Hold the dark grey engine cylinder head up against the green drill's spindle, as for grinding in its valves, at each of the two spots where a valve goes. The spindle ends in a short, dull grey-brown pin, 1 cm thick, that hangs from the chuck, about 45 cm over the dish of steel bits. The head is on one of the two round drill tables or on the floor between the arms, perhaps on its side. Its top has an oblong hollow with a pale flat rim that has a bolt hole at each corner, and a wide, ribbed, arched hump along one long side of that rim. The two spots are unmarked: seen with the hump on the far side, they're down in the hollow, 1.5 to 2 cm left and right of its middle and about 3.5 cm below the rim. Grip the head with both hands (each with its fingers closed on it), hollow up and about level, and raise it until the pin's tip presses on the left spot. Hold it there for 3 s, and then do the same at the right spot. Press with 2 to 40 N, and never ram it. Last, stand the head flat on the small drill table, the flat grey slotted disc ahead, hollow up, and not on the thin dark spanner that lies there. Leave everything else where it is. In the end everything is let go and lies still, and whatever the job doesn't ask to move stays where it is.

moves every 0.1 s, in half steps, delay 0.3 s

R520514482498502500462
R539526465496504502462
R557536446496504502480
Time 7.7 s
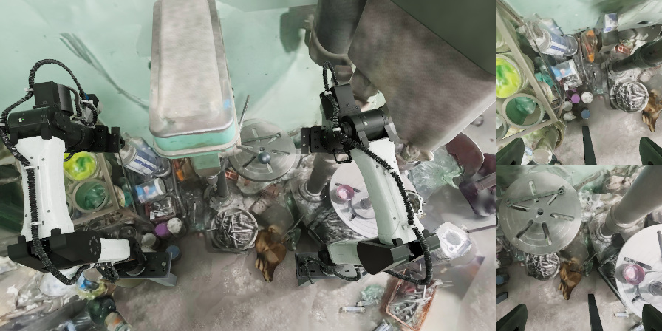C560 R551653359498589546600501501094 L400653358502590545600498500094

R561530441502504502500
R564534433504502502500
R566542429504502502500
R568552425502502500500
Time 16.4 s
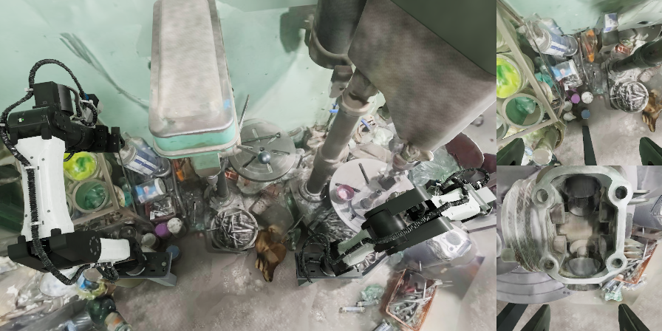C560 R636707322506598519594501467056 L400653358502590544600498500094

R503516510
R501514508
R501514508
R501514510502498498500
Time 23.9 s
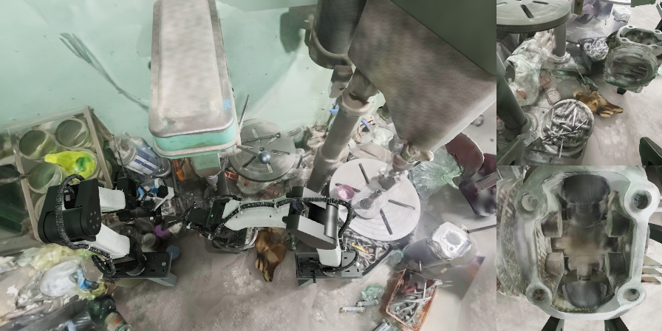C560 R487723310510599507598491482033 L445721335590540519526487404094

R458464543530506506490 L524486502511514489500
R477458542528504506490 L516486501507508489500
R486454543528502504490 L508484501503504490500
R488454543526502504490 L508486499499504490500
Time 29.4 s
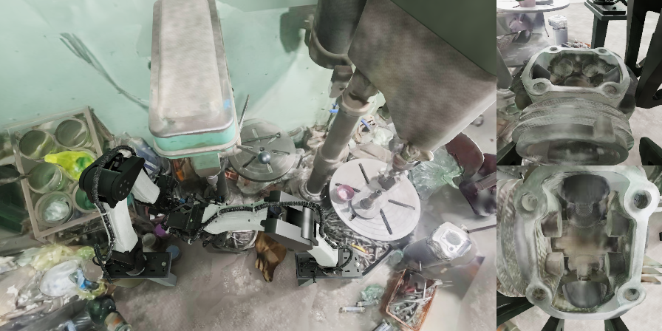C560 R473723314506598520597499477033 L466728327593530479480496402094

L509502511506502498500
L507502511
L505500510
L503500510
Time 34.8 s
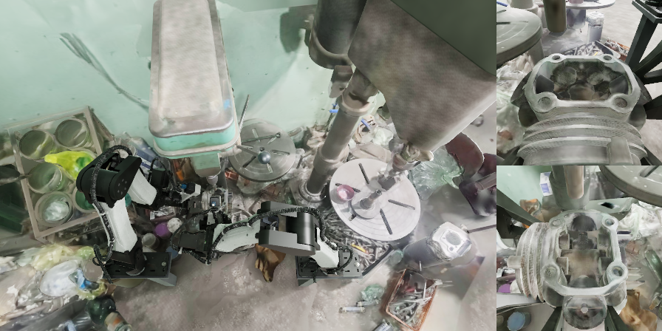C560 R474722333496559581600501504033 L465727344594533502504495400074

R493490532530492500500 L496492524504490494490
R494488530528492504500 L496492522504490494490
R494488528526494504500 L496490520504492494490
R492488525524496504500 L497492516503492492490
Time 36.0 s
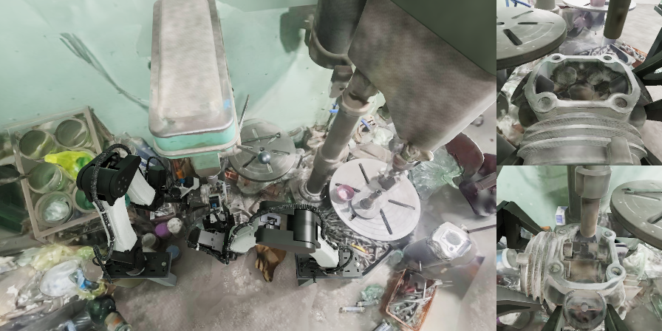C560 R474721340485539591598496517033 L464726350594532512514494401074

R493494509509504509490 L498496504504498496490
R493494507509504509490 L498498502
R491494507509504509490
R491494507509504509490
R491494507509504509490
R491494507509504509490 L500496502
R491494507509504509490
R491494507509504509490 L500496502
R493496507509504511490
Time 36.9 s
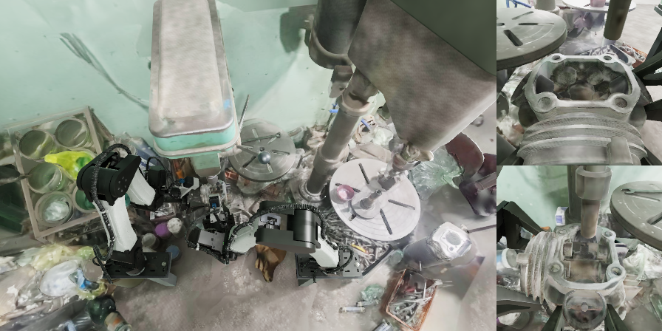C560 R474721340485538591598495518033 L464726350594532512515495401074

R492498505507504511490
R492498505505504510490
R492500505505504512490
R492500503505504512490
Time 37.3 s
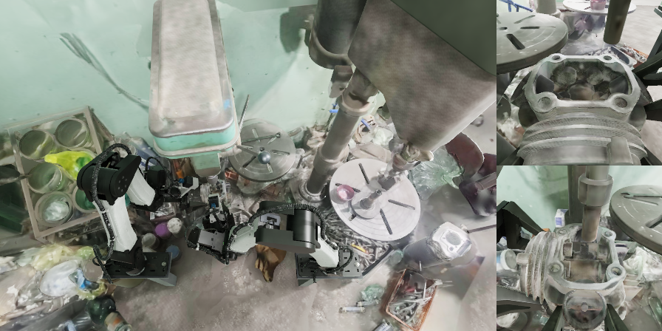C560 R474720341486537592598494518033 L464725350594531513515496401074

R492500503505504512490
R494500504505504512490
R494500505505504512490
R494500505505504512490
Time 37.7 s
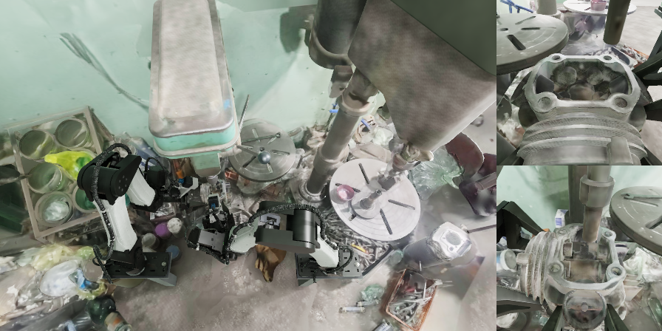C560 R473720341486537592598494518033 L463725350594530513515497401074

R498488504504500506490 L502488504502498500490
R504476504502498500490 L502474506504496500490
R504466504 L502464506
R504456504 L501454508
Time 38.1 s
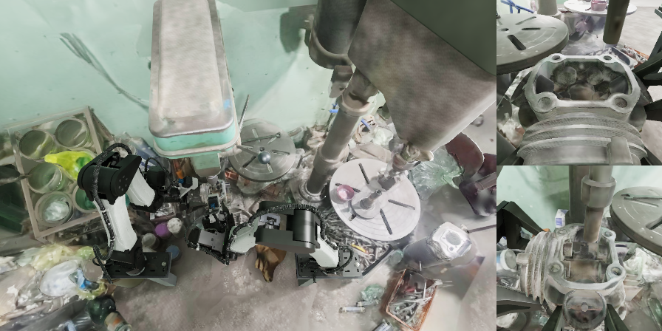C560 R473720341486537592598493518033 L463725350594530513515497401074

R504452504 L501450508
R504454502 L503452508
R504454502 L503452508
R504454502 L503452508
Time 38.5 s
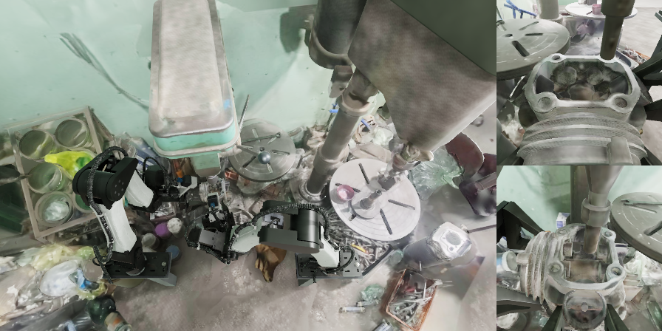C560 R473717341485536592598493519033 L463721350594529515516498401074

R502460502 L501458508
R502464502 L503462510
R502474502 L503470510
R502480502 L503476510
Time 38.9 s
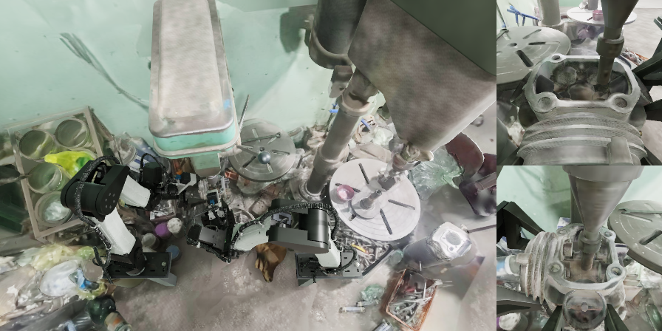C560 R473711341484535592598493520033 L463716350594530515517498401074

R502482502 L503480510
R502484502 L503482512
R502484502 L503482512
R502484502 L503482512
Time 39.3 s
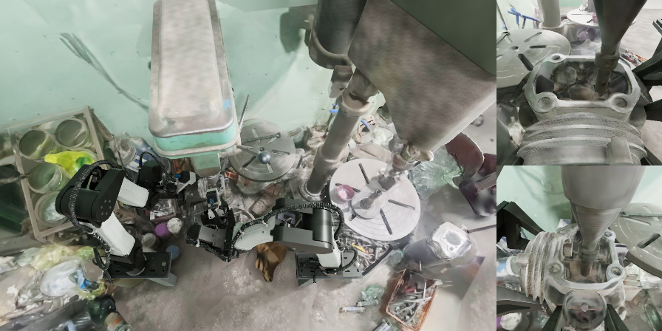C560 R473709341484536592598493520033 L463714350594530515517498401074

R502486504 L503482512
R502486502 L503484512
R502488504 L503484512
R502488504 L503484512
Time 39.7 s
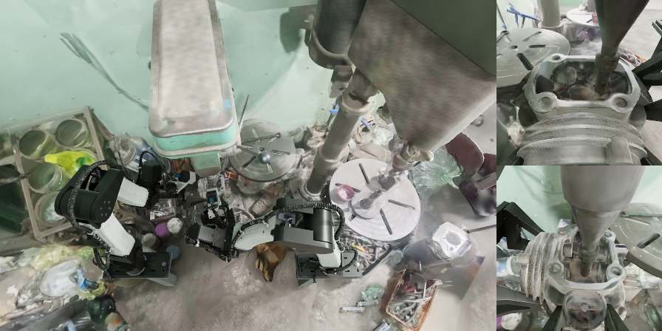C560 R473709341484536592598493520033 L463714350594530515517496401074

R502488502 L503484512
R502488502 L503484512
R502488504 L503484512
R502488504 L503486512
R502490504 L501488512506500500490
R502492502 L501490512506500500490
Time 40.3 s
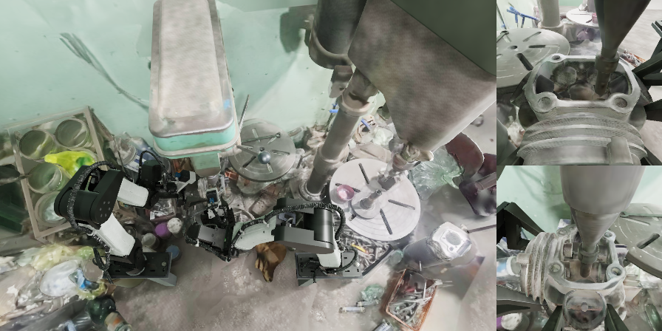C560 R473709341484536592598493520033 L463714350594530515517496401074

R500494502 L501490510506500500490
R500494502 L501492510506498500490
R500494502 L501492510506498500490
R500494502 L501492510506498498490
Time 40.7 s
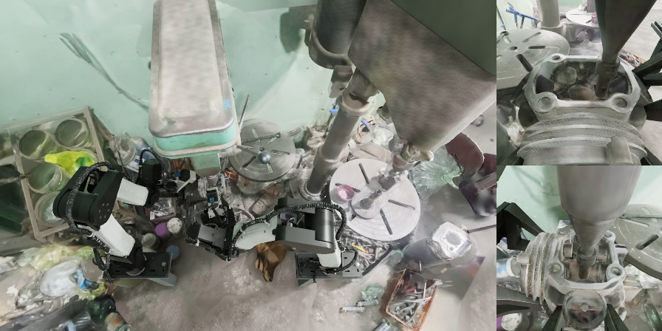C560 R474708341484536592598494519033 L464713350594530514516496401074

R500494502 L501492510506498498490
R500494502 L501492510506498500490
R500494502 L501492510506498500490
R500494502 L499492510506498498490
R500494502 L501492510506498498490
R500490502 L501486510508498499490
R500486502502500500490 L499482512508500501490
R500484502 L499478512510500501490
R500482502 L499478512510500501490
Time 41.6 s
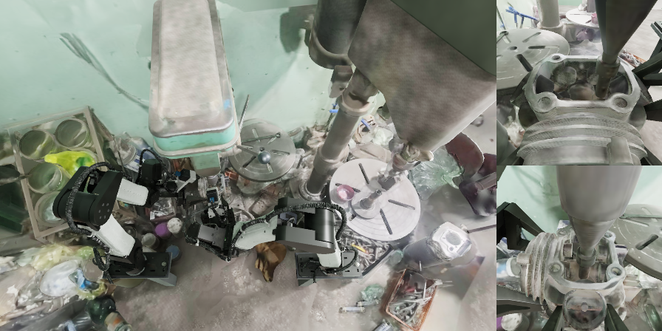C560 R474708341484536592598493519033 L464713350594530514516496401074

R500482502504500500490 L501476512510500499490
R500480502 L501474512512500499490
R500478504504502502490 L503468514514502497490
R500476504506502502490 L503464514518504495490
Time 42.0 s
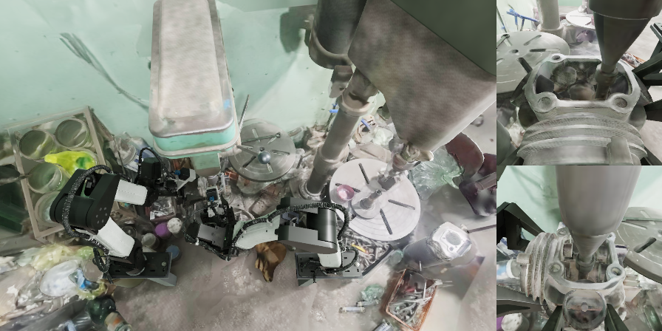C560 R474706341484535592598493519033 L464711350594530514516496401074

R500476504506504502490 L505464514521504494490
R500474504508504503490 L507458517523506492490
R500474504508504503490 L505460516523506492490
R500474504508504503490 L507460517523506492490
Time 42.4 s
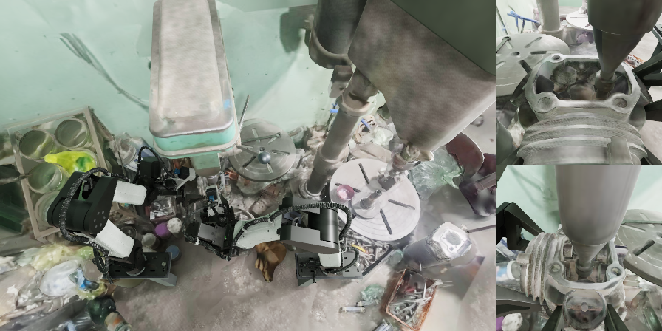C560 R474705341484534593598493519033 L464709350594531514516497401074

R500474504508504503490 L507460517523506492490
R500474506508504503490 L507460517523506492490
R500474504508504503490 L507460517523506492490
R500474504508504503490 L505460516523506492490
R500474504508504503490 L505460516523506492490
R500474504508504503490 L507460517523506492490
R500474504506504502490 L507462515523506492490
R500476504506504502490 L505462514521504492490
R500476504506504502490 L505464514521504492490
R500478504506502502490 L505464514521504494490
R500478504506502502490 L505466514521504494490
R500478504506502502490 L505466514519504493490
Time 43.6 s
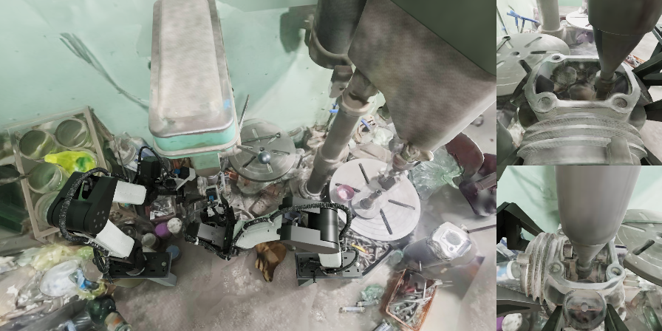C560 R474705341485535593598493519033 L464709350594531514516496401074

R500480504506502502490 L503468514519504493490
R500480504506502502490 L503468514519504493490
R500480504506502502490 L503468514519504493490
R500480504506502502490 L505470514519504493490
R500480504506502502490 L505468514519504493490
R500480504506502502490 L505470512519504493490
R500480504 L505470514519504493490
R500482504 L505470514519504493490
R500482504 L505470514519504493490
R500482504 L505470512519504493490
R500484504 L505472512516504495490
R500484502 L505474512516502495490
R500486502504502502490 L503476512514502495490
R500488502 L503478512514502495490
R500490502 L503480512512502497490
R500490502502500500490 L503482510512502497490
R500492502 L501484510510500497490
R498494502 L501486510510500499490
R498494502 L501486510510500499490
R500494502 L501486510510500499490
R500494502 L501486510510500499490
R498494502 L501486510510500499490
R498494502 L501486510510500499490
R500494502 L501486510510500499490
R498494502 L501486510510500499490
R498494502 L501486510510500499490
R498496500 L501490508508500499490
R498498500500500500490 L499496508506498500490
R498502500 L500500506504498502490
R498504498498498500490 L498504506502496502490
R498504498 L498504506
R498504498 L498502506
R498504498 L498504506
R498504500 L498502506
R498504500 L498502506
R498504498 L500504504
R498504498 L500502504
L498502506
R498504500 L498502506
R498518496494496500490 L494522502493494507490
R498532494490496499490 L490542495485490511490
R499552490486494497490 L483568489476486518490
R499574486482492497490 L478596480466482523490
R499578486482492497490 L478600478468482523490
R499584484482492497490 L480604476468484521490
R500586474482492499490 L479606466468484521490
R501586466482494501490 L477606456468484523490
R502582450482494501490 L479602440468484525490
R503580440482494503490 L480600430468484525490
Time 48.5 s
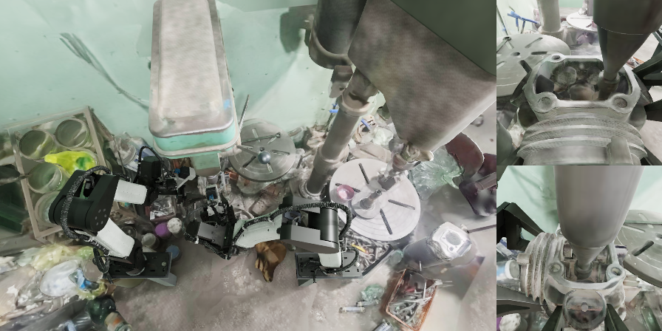C560 R474705342485535592598492519033 L464710351594530514516496401074

R505572436482496503490 L480592428470484526490
R505564440482498503490 L481584432470484526490
R506558450484498503490 L481578442472484524490
R503554460484498501490 L480572454472484524490
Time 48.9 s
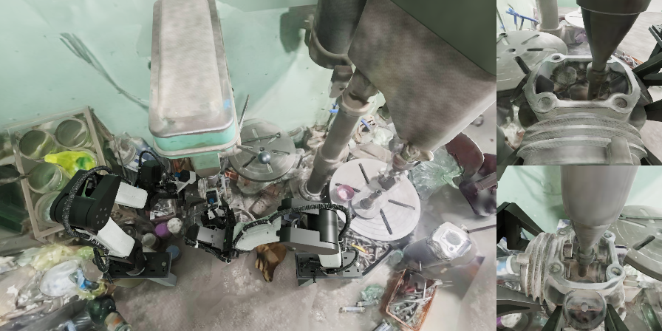C560 R474707339484536592598492520033 L464712348594530515517494402074

R502552470484498501490 L479572462472484522490
R502552474484498499490 L479572468472486522490
R502556476482498499490 L476576470470484522490
R502556478482498499490 L476576470470484522490
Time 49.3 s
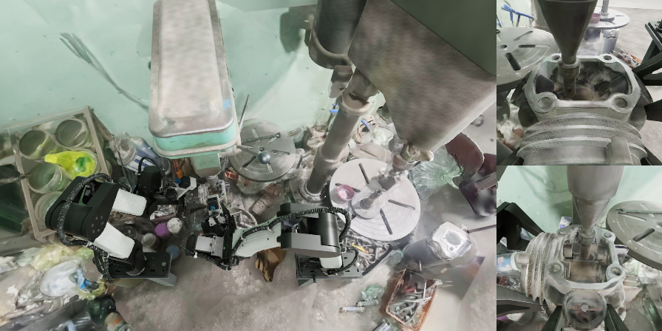C560 R475707334484536592598493520033 L464712343594531515517495402074

R502556478482496499490 L476576470470484522490
R500556478482496501490 L476576470470484522490
R500556478482496501490 L476576470470484522490
R502556478482496501490 L476576470470484522490
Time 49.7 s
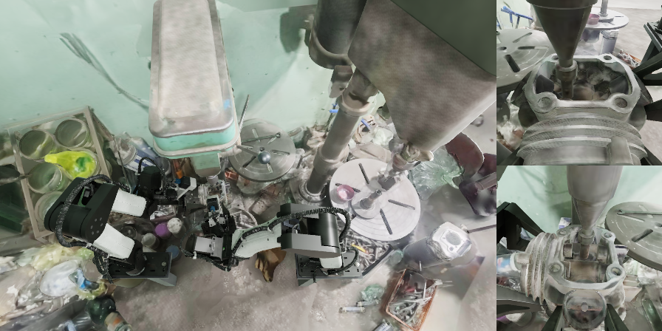C560 R475707334484536592598493520033 L465712343594531514517495402074

R502556478482498501490 L476574472472484522490
R501552482484498499490 L480568476474486522490
R503548484488500499490 L482564480476486520490
R503546486488500499490 L481564482478488520490
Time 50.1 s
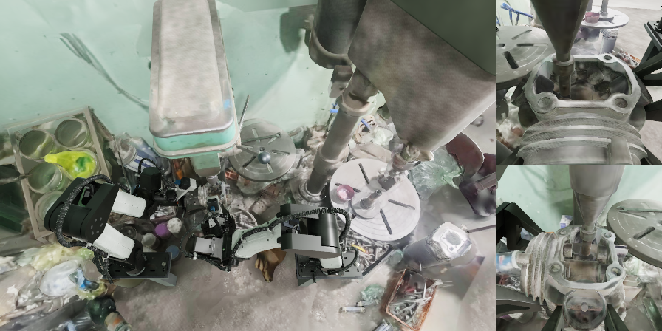C560 R474708333483538591598494521033 L464713342594532515518493402074

R503546486488500499490 L481564482478488520490
R503546486488500499490 L481564482478488520490
R503546486488500499490 L481564482478488520490
R503546486488500499490 L481564482478488520490
R505544486490500499490 L481560484478488520490
R505538490492500497490 L483556487482488519490
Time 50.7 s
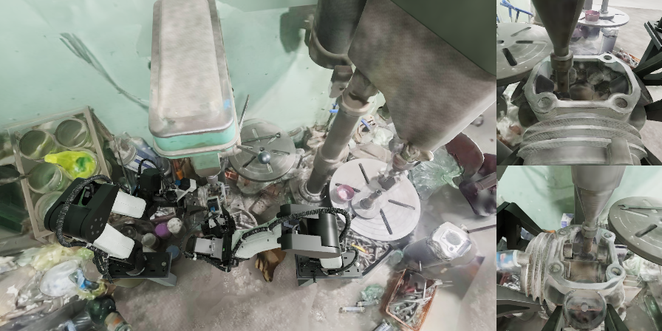C560 R474708333482539590598495521033 L464713341593532515518492402074

R506534495494500496490 L483550491483488517490
R506530496494500496490 L485548493485488517490
R506528496496500496490 L485546493485488517490
R506530496496500496490 L485546493485488517490
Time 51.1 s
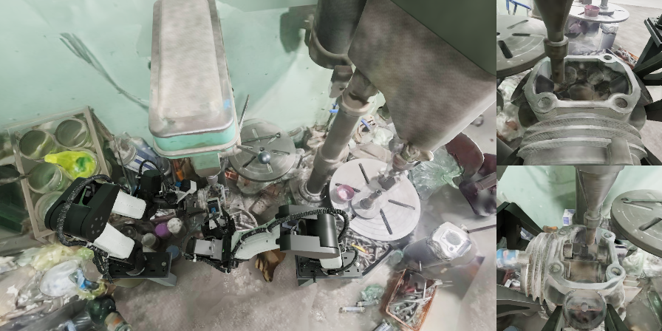C560 R474710331482541590598497522033 L464715340593534514519490402074

R506528496496500496490 L484546495485488517490
R506528496496500496490 L484546495485488517490
R506528496496500496490 L484546495485488517490
R508520501500502494490 L488534501491490515490
R510510503504502494490 L489524507495490516490
R512500505509502493490 L493514511499490514490
R511492509511504493490 L495504518503490512490
R513484511513504493490 L496494522507492511490
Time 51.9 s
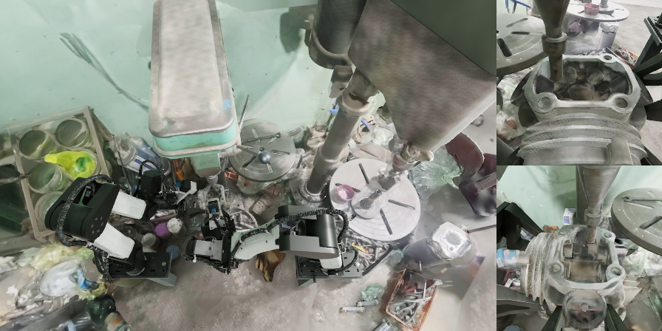C560 R474710331482541589598497521033 L464716340593535514519490402074

R513480511513504493490 L498486526511494509490
R513474513514506495490 L501474532518496505490
R513468513514506495490 L503464536524498502490
R511468513512506497490 L505460537526498498490
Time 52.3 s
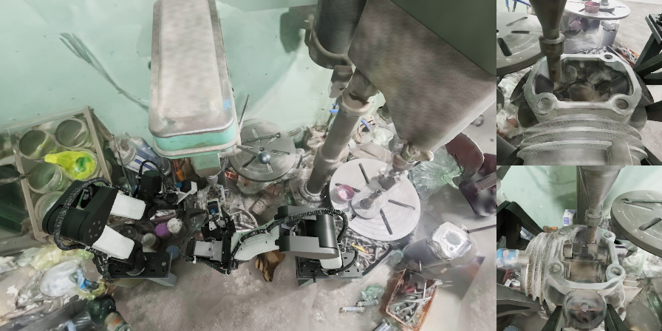C560 R474710331482539590598496522033 L464715340592536515519491402075

R511468513512506497490 L505456539530498496490
R509474511508504499490 L505462535526498498490
R509476509506504498490 L503466534524498498490
R509480509506504500490 L503470532522498498490
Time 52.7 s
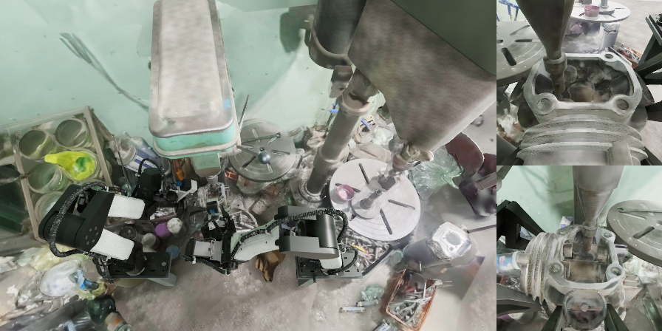C560 R474707332483535592598493520033 L464712341592535515518496402074

R507482509 L503472532520496500490
R507482509 L503472532520496500490
R507482509 L501472532520496500490
R507482507 L501472532520496500490
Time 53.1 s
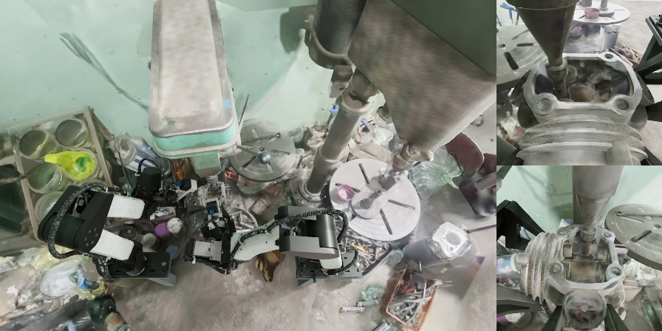C560 R475707332484533593598492519033 L464711341593534516517498402074

R507482507 L502472530520496500490
R507484507 L502472530520496500490
R507484507 L502474530520496500490
R507484507 L502474530520496500490
R507484507 L502474530520496500490
R507484507 L502474530520496500490
R507484507 L502474530520496500490
R507484507 L502476530520496500490
R507486507 L502476530518496499490
R506488504 L502480528516496499490
R502492502 L500484524514496499490
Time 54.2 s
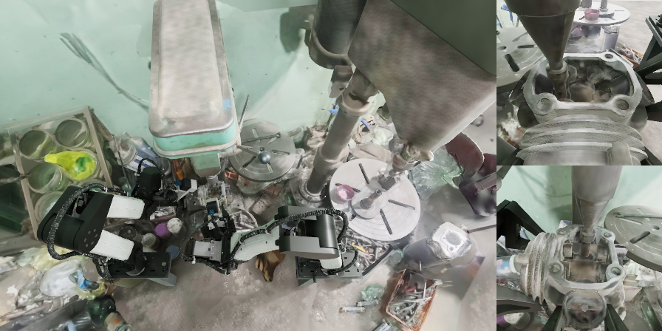C560 R475706332485533593598492519033 L465711342593534516517499401074

R502494500 L500486522514496501490
R502494500 L500486522514496501490
R502494500 L500486522514496501490
R502494500 L498486524514496501490
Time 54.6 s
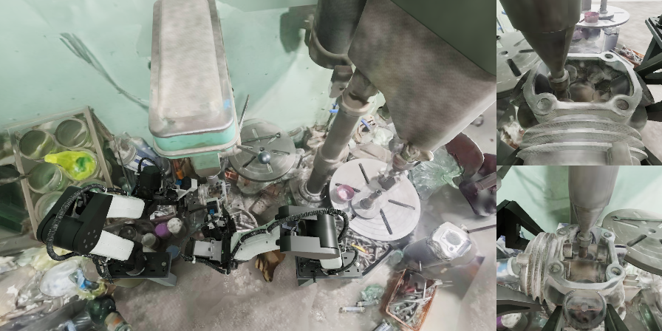C560 R475705333485531594598491518033 L465710342593533516517500401074

R502494500 L498486524514496501490
R502494500 L500486522514496501490
R502494500 L500486522514496501490
R502486502500500502490 L504470528524500498490
R502478504504502502490 L505454535535502495490
R502474504508504503490 L507444537543504491490
R502470506510504503490 L511434539551506490490
R502470506510504503490 L511434539551506490490
R502470504510504503490 L509434539551506490490
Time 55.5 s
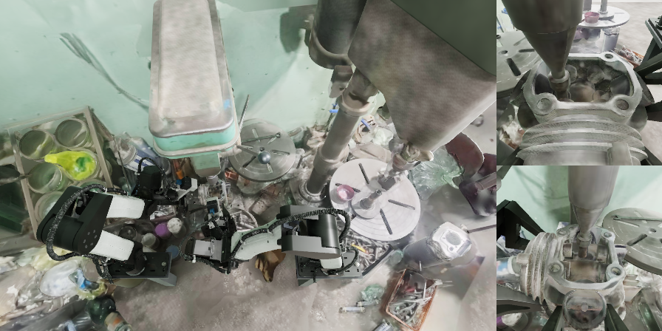C560 R475705333485532594598491519033 L465710342593533516517499401074

R502470506510504503490 L509434539551506490490
R502470506510504503490 L511434539551506490490
R502470506510504503490 L509434539551506490490
R502470506510504503490 L509434539551506490490
R502470504510504503490 L509434539551506490490
R502472504510504503490 L509434539551506490490
R502472504510504503490 L509436539549506492490
R502474504508504503490 L509438539549504492490
R502474504508504503490 L509440539547504492490
R502474504508504503490 L509442539547504492490
R502476504508504503490 L509442539545504492490
R502476504508504503490 L507444539545504494490
R502476504508504503490 L507444539543504493490
R502478504508504503490 L507446537543504493490
R502478504508504503490 L507446537543504493490
R502478504508504503490 L507446537543504493490
R502478504508504503490 L507446537543504493490
R502478504508504503490 L507446537543504493490
R502478504508504503490 L507446537543504493490
R502478504508504503490 L507446537543504493490
R502478504508504503490 L507446537543504493490
R502480504508504503490 L507446537543504493490
R502480504508504503490 L507446537545504494490
R504482504508504503490 L507450537543502493490
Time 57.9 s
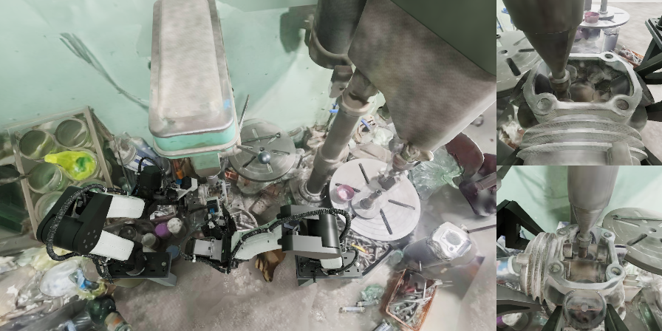C560 R475705333485533593598491519033 L465710342593533515517499401074

R504482504508504503490 L505452535541502495490
R502484504508504503490 L505454535541502495490
R504486504508504503490 L505456533539502495490
R502486504508504503490 L505458533537502495490
R502488504506504502490 L503460532535502495490
R502488504506504502490 L504464530534502497490
R502490504506502502490 L504466530532500497490
R502490504506502502490 L504466530532500497490
R502490504506502502490 L504466530532500497490
R502490502506502502490 L504466530532500497490
R502490502506502502490 L504466530532500497490
R502490504506504502490 L504466530532502497490
R502490504506504502490 L504466530532502497490
R502490504506504502490 L504466530532502497490
R502490502506502502490 L504466530532500497490
R500510498500500502490 L495504514510494505490
R500532496494498502490 L486542499485488513490
R500538496494498502490 L486548499487490511490
R502546496 L488554501491490511490
R502562498 L486570501489490511490
R500578498 L484586499489490511490
R500596498496498504490 L482604495485490515490
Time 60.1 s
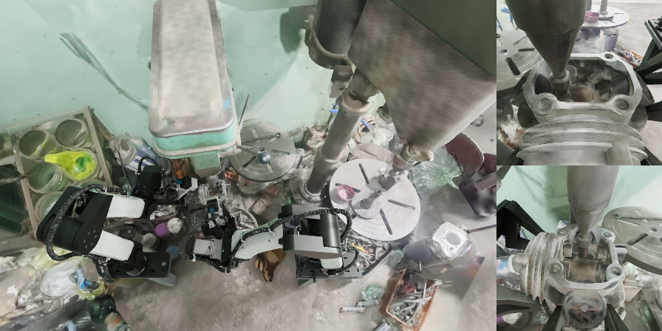C560 R475705333485534593598491519033 L465710342593533515517498401074

R498610498496498504490 L477620488479488516490
R496612496496498506490 L475622484478486518490
R496610496496496506490 L473618482478486518490
R496598494495496508490 L472606478478486520490
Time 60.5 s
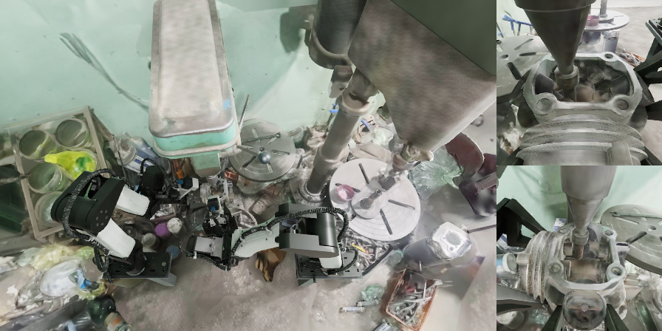C560 R476710335487534593598489518033 L467715345595529515515502401074

R497588492495496508490 L472596476478486520490
R499574490495496508490 L474582476476486520490
R499564490495496508490 L476574476476486520490
R501560490493496507490 L476568476476486520490
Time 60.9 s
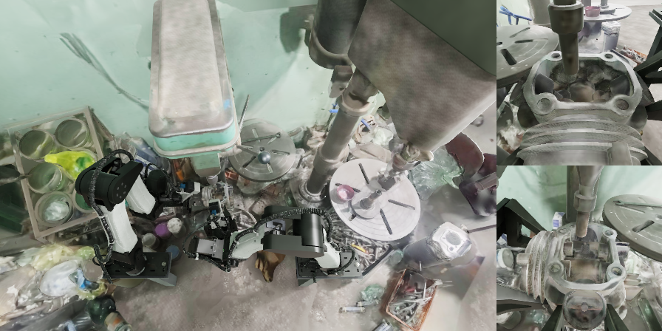C560 R476717335487534593598489518033 L466722345595529515515502401074

R501558490493496507490 L476568474476486520490
R501560490493496507490 L476568474476486520490
R501560490493496507490 L476568474476486520490
R501560490493496507490 L476568474474486520490
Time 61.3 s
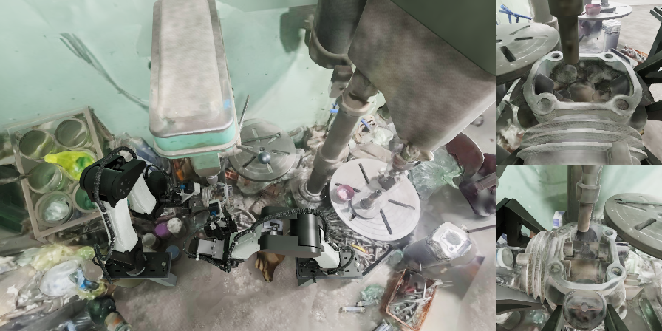C560 R476718336487534593598489518033 L466723345595529515515502401074

R501560488493496507490 L476568474474486520490
R513584485486496501490 L481562466471490516490
R526608482479494492490 L485556459467496511490
R542634477469496485490 L492552451461502507490
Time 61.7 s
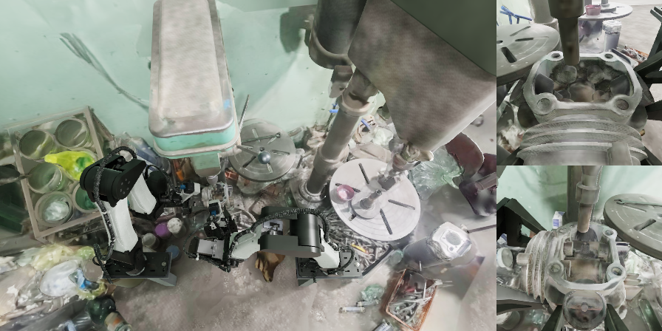C560 R476718336487534593598488518033 L466723346595528515515503401074

R558662473460496479490 L497546442456508502490
R573676468454496474521 L499542438452510500490
R585686467450496468521 L503534436450514496490
R585682465453496464514 L503528436454514494490
R583682463451492460500 L508516430457518488490
R582674456453488458500 L508508428461518487490
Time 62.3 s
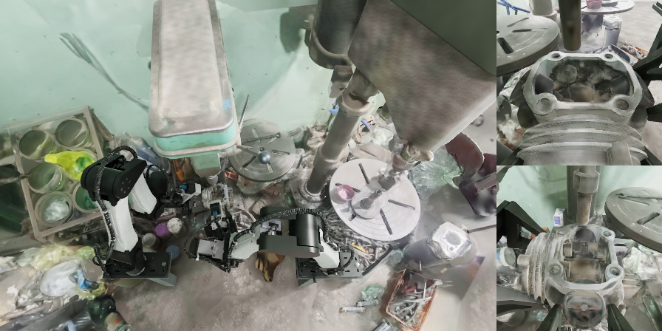C560 R476719335486535593598493517045 L466726346593532515516499401074

R580666450453486456500 L508504430463518485490
R581650436456480454500 L507502432463518485490
R578632426457476456500 L507502432465518483490
R584604408457468456500 L507502432465518483490
